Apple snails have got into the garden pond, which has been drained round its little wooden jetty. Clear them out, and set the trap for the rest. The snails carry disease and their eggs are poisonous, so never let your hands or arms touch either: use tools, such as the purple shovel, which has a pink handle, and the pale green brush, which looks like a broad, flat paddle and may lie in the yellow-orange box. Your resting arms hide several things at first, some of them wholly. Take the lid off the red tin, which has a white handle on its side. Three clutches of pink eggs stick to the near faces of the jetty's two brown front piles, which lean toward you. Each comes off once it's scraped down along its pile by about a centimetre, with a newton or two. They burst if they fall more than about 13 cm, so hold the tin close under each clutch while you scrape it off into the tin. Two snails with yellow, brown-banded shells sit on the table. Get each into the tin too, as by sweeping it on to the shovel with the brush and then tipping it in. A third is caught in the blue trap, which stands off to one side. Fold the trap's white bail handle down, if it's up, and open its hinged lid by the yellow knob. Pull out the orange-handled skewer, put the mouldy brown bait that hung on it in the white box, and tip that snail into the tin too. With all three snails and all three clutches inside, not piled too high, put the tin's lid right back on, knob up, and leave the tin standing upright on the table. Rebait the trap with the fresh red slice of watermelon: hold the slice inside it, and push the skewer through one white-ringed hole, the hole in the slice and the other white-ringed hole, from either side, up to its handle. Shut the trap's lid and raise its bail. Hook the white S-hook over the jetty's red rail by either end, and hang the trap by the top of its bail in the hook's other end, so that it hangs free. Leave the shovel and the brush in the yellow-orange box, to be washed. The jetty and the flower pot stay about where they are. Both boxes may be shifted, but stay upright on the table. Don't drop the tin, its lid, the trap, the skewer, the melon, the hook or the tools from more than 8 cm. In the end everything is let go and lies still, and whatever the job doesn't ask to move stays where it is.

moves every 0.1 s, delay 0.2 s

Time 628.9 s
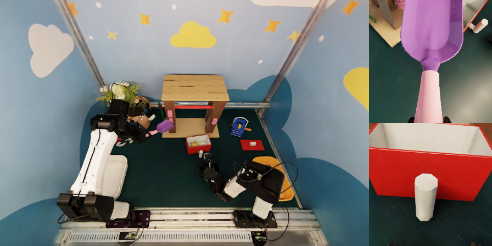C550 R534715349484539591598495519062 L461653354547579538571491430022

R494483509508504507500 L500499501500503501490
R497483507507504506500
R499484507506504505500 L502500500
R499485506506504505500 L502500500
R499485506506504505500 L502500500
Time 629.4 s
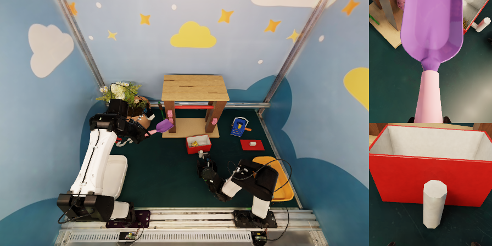C550 R532715350483537591598497520062 L460652355546579539570494429022

R498487505505503505500 L502500500
R499491504504502504500 L502500499
R500496502502501502500 L502500499
L502499499
L502499499
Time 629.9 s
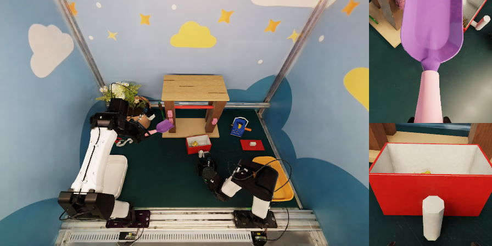C550 R532711351484531594599501516062 L460653355546580538570493429022

R500503499 L502499500
R500503499
R500502500
hold
R499505509
R497508519
R497507518
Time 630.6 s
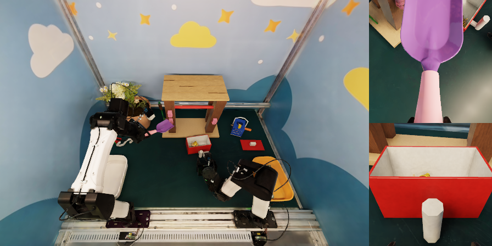C550 R531711351485531594599501516062 L460652355547580538570493429022

R498502512
R498498506
R498498506
R496501514
R496505521
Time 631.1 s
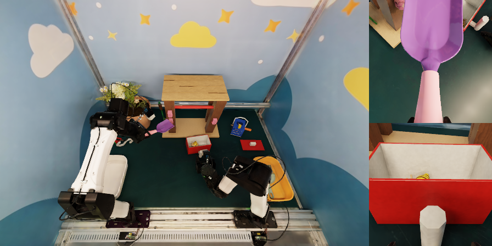C550 R531713356485531594599500516062 L460652355547580537569493428022

R496505520
R497503515
R497500507500497501500
R497499505
R499499503
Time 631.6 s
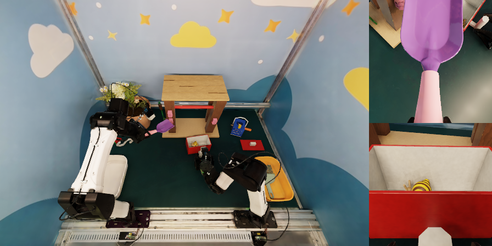C550 R529715361485531594599500516062 L460652355547580537569493428022

R499499503
R499499503
R500499503
R500499502
hold
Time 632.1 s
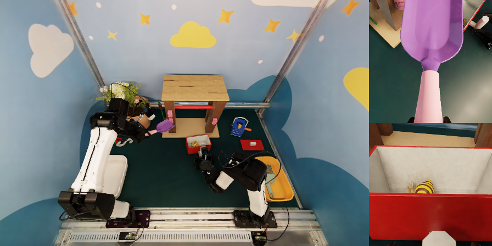C550 R529715362484532594599500517062 L460652355547580537569493428022

R499500500500500500460
R500500500500500500460
R500500500500500500463
R500500500500500500483
R500500500500500500488
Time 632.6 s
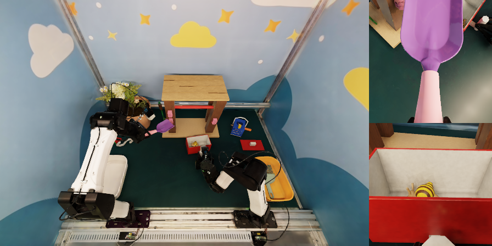C550 R529715362483531593598500517020 L460652355547580537569493428022

R500500500500500500488
R500500500500500500488
R496485500
R492469500
R478467501
R466467502501502501490
R455470502503503503490
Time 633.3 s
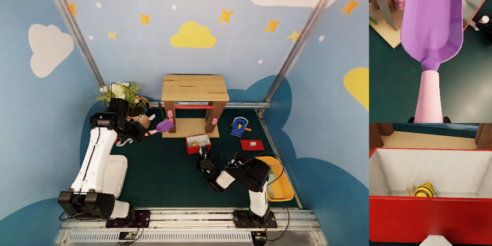C550 R528712362484534593598498518020 L460652355547580538569493428022

R467476501503504503490
R473480502502506503490
R475484503502508502490
R468484504502508502490
R472483502502506503490
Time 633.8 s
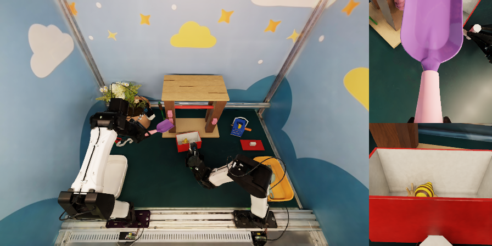C550 R512706363483534593598498519020 L460652355547580538569493428022

R471482501502506503490
R472481502502508502490
R467481503503508502490
R472482501503506503490
R478483500503506502490
